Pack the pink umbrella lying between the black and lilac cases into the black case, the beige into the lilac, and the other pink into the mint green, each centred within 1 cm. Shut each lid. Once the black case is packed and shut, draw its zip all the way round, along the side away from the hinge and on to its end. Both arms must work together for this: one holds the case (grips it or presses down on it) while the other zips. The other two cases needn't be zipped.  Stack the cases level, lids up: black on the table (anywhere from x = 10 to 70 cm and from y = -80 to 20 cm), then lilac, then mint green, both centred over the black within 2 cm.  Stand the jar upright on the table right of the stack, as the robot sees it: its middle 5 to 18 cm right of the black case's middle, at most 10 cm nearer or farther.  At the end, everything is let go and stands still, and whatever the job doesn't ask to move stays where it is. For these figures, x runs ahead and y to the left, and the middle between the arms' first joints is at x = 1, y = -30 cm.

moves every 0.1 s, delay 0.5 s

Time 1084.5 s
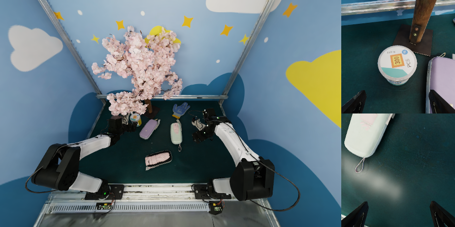C551 R551668334486597520586501551090 L430674367515556582598500482086

hold
hold
hold
L501506508499500500500
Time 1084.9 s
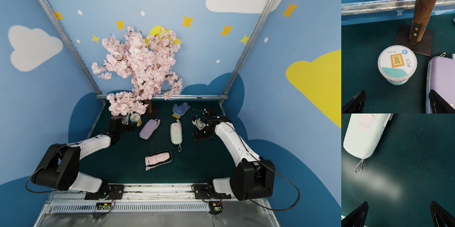C551 R551667334487597521586500550090 L430674367515556582598500482086

L502513516497500500500
L503518523496500501500
L503520525496500501500
L502518522497500501500
L501516520497500500500
L500510512
L500509511
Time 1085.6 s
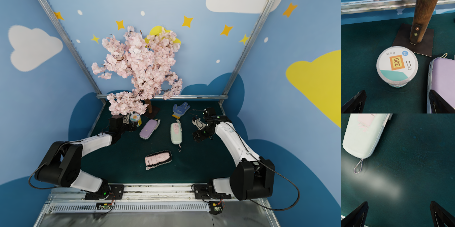C551 R551667334488597521586500550090 L431676370514558581598500482086

L500509510
L500509508
L500509508499500500500
L500507509
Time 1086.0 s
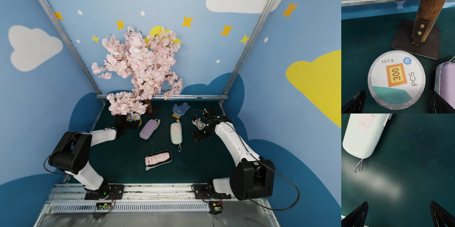C551 R551667334488597521586500550090 L432682377514561578598500482086

L501507510
L501508510499500500500
L500508509
L501507510
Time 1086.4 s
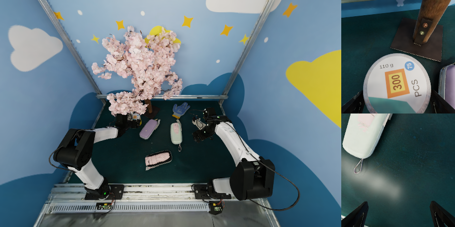C551 R551667334488597521586500550090 L432684379514562577598500482086

L500508507
L499507504
L499505502
L499504502
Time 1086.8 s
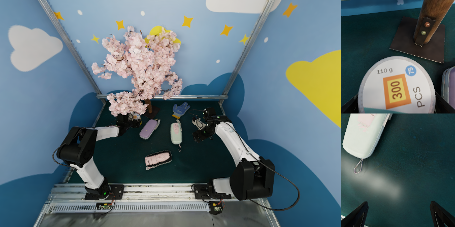C551 R551667334488597521586500550090 L433686382514562577598500482086

L499503502
L499503502500500500495
L499503502500500500495
L500501502500500500495
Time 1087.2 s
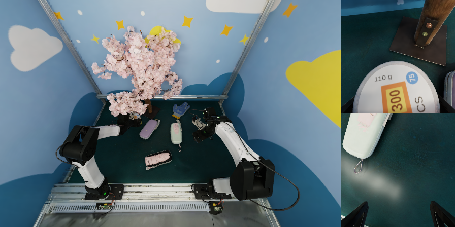C551 R551667334488597521586500550090 L433687383514563577598500482086

L500500502500500500492
L500499501501500500495
L500499501500500500492
L499499500500500500495
L499499500500500500495
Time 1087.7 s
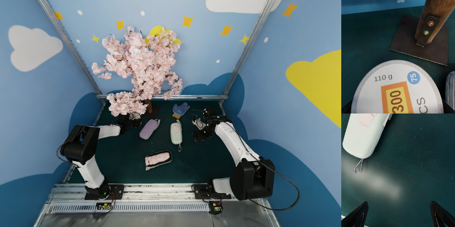C551 R551667334488597521586500550090 L433688383514563576598500483083

L499499500500500500506
L500500500
L500500500
hold
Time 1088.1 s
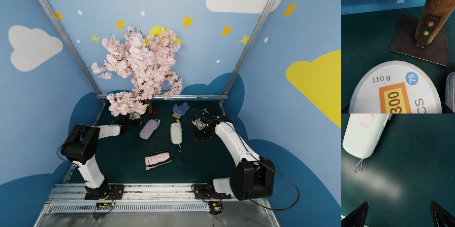C551 R551667334488597521586500550090 L433688384514563576598500482080

hold
L500491498
L499482496
L493480483
L488478469
L487479465
L489481461
L493481461502502500500
L495482460502503500500
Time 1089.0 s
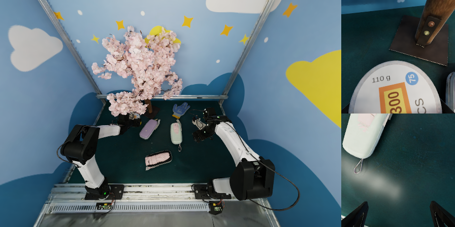C551 R551667334488597521586500550090 L433688383514564576598500483080

L500473454502504500500
L506466448502506500500
L512467447501506500500
L517474450500507500500
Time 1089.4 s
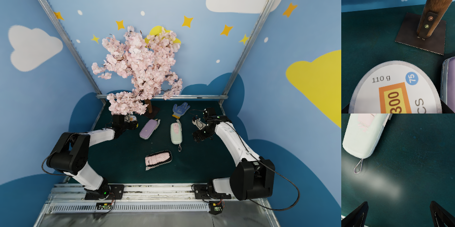C551 R551667334488597521586500550090 L428683373513564575599500484080

L521485453498507500500
L515499464495504501500
L518502467495507501500
L523502468496510501500
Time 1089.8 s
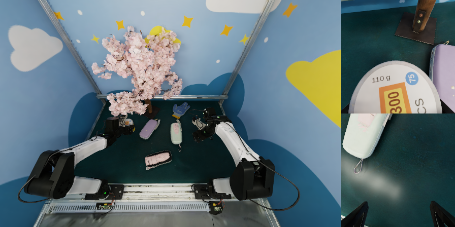C551 R551667334488597521586500550090 L426674359514562577598500482080

L530499464498513501500
L523498472499510500500
L525500475500510500500
L529503475499511500500
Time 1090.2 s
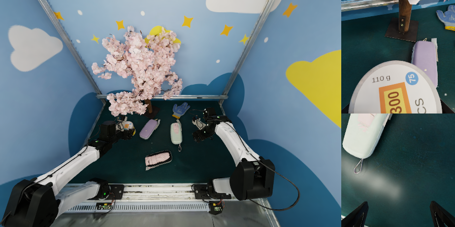C551 R551667334488597521586500550090 L432666348521561577597500474080

L537504471499513500500
L528502478500510500500
L525501480501509500500
L527501479501509500500
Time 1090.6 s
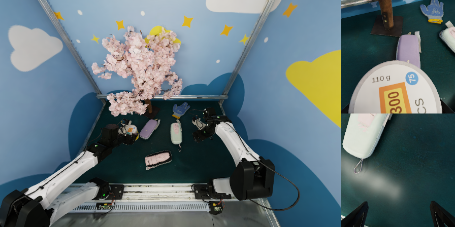C551 R551667334488597521586500550090 L441664340529562573593500463080

L534500475501511500500
L526500480500509499500
L524500482500508499500
L527500481500508499500
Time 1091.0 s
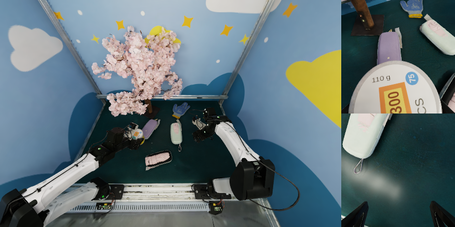C551 R551667334488597521586500550090 L451665333539563567586500450080

L536500477501511499500
L529497483501509499500
L529493488502508498500
L535488490503508496500
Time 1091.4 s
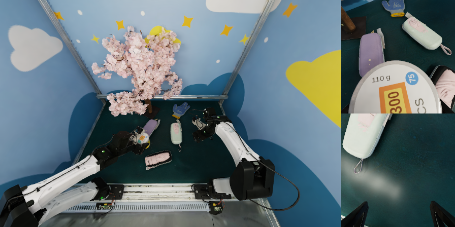C551 R551667334488597521586500550090 L461665326547563561579500439080

L544486488504511496500
L536485491504509495500
L535485495504507495500
L539485495504506495500
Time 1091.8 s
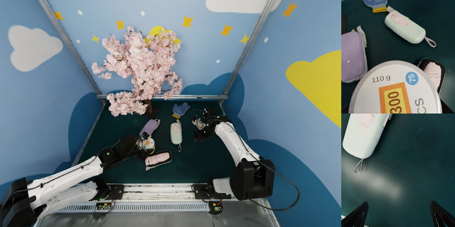C551 R551667334488597521586500550090 L470668319553566553571500430080

L548486493504508495500
L538486494504506494500
L537485497504505494500
L539484498503505494500
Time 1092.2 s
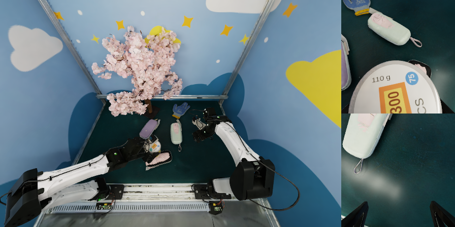C551 R551667334488597521586500550090 L480669315557567547563500423080

L549484497503506495500
L539485497503505494500
L538486496503505495500
L539487496502506495500
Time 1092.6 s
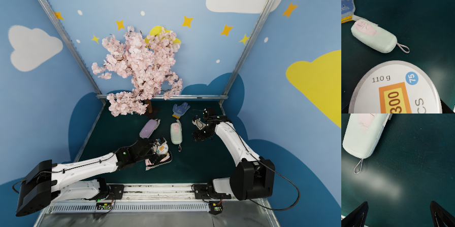C551 R551667334488597521586500550090 L491669312561567542556500417080

L549487494502508495500
L538488494502507495500
L537493492502507495500
L539498491503509495500
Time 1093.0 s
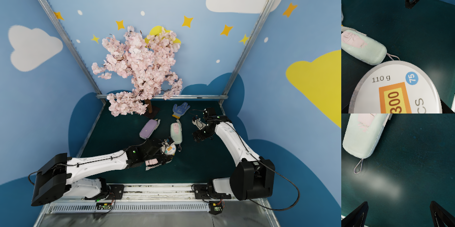C551 R551667334488597521586500550090 L503668311564566538551500414080

L541499491503509495500
L533507492503508494500
L522512494504505492500
L515517495504503491500
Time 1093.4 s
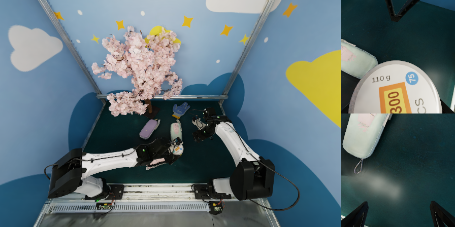C551 R551667334488597521586500550090 L514668311567566535547500412080

L510524494504502491500
L507522494503502494500
L507513495502502496500
L508504496502502496500
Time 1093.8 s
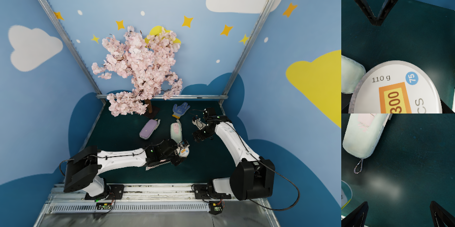C551 R551667334488597521586500550090 L523673310569565531541500409080

L508502495502502497500
L506505494
L504508494500502500500
L504506494
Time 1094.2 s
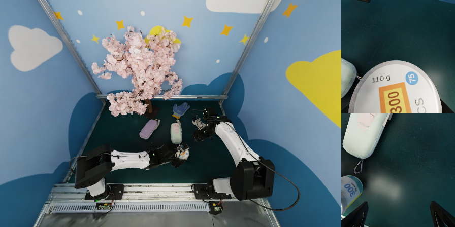C551 R551667334488597521586500550090 L524684310571564531541499409080

L504505494500502500500
L504502494
L504501494
L504500494501502499514
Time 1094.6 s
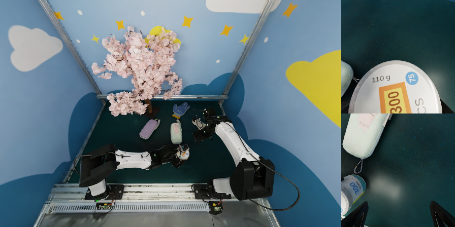C551 R551667334488597521586500550090 L525686310571563531541499409080

L504500494501502499512
L503501493501502499509
L502502493
L501503493
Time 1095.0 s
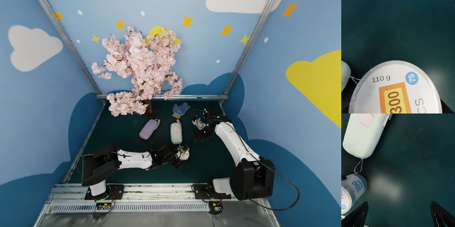C551 R551667334488597521586500550090 L525688310571564531541499409080

L499505495
L498505497
L498505498
L494501496
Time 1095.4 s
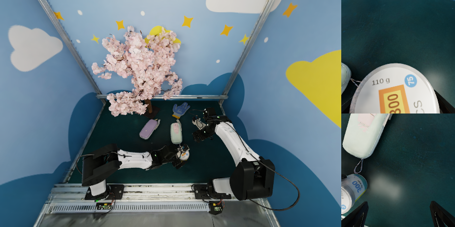C551 R551667334488597521586500550090 L526687310572562531540500408089

L490497495
L487493494500500500500
L486485495
L488476496501500496500
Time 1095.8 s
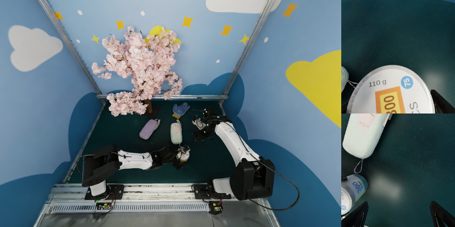C551 R551667334488597521586500550090 L526687309573562531539500408089

L490472497502500495500
L484470494502500495500
L478469492502500494500
L472464490503500493500
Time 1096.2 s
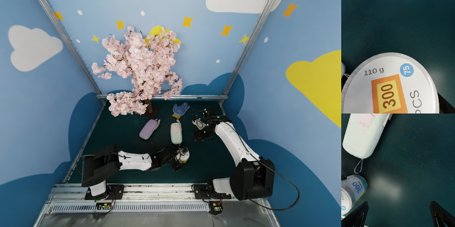C551 R551667334488597521586500550090 L523690308571564530539500408089

L471460489503500492500
L481469493503500493500
L491480497502500495500
L497492500
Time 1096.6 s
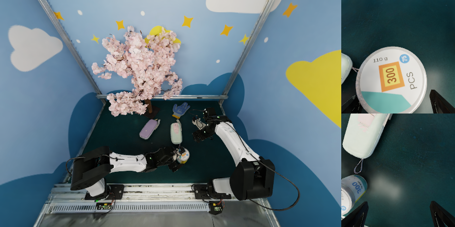C551 R551667334488597521586500550090 L519685306572562530539500408089

L498496500
L499494500
L499494500
L499494500
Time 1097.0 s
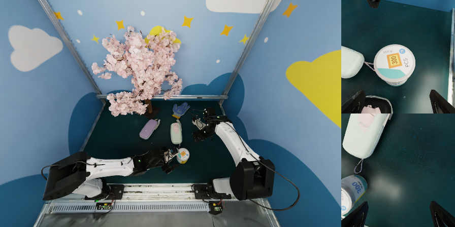C551 R551667334488597521586500550090 L511676303576556532539500408089

L499494500
L499494501
L500496501
hold
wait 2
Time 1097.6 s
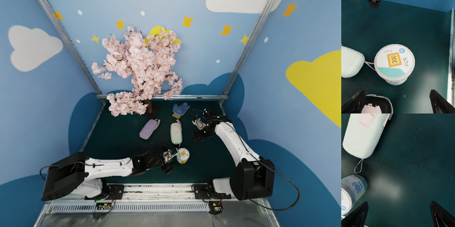C551 R551667334488597521586500550090 L511675302577556532539500408089

R490505505502505503500 L489502512497495504500
R480510509504509506500 L479503523496491507500
R476513510505512507500 L475504527495489508500
R472516510505513510500 L472502533494488509500
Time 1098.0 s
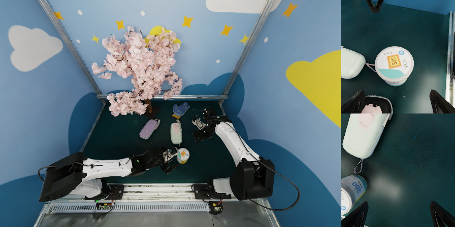C551 R551667334488597521586500550090 L511674302577555532538500408089

R472515513506515511500 L472502534494487509500
R474512515506516511500 L473502533494488509500
R472512516506516512500 L471503532493487509500
R470513517506517514500 L470503531492487510500
R473514515504515513500 L473503528492488509500
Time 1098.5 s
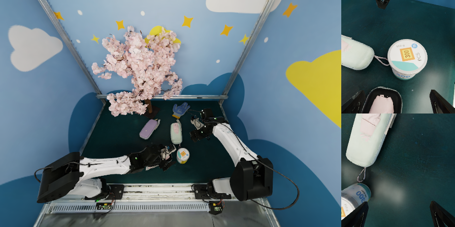C551 R547669337485596525590502544090 L505676307571560535544500410089

R472515515504515514500 L472504529491488509500
R471515517504515515500 L470507529490487510500
R473514515504514514500 L472510526489488509500
R471514516503514515500 L471513526488487510500
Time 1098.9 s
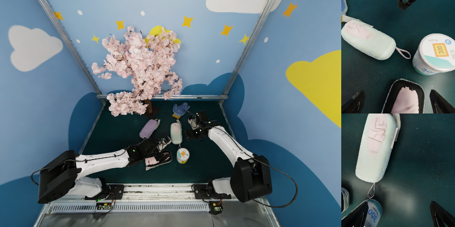C551 R539673340479592533594510532090 L496676318561568541556500417089

R470513517503514516500 L469515527487487511500
R472511516503512515500 L471514525488488510500
R481507511503509511500 L469513526488487509500
R490502508503506507500 L468513525488487509500
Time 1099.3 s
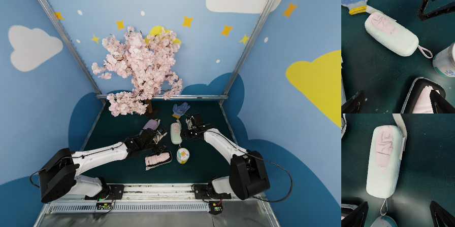C551 R531677343473588538596521519090 L488675328551574544566500425089

R495500505503503504500 L471512524488488509500
R497502502 L469512525488487508500
R498504500 L469512524487488508500
R499505499 L469513523487488508500
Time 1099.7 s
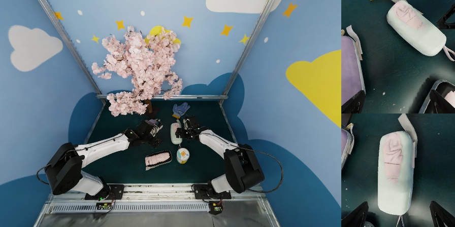C551 R523682347466584543594534508090 L480676338539581543575499434089

R499504499 L476512515489491507500
R499502499 L480512510490492506500
L482511507491493505500
L482510510491492505500
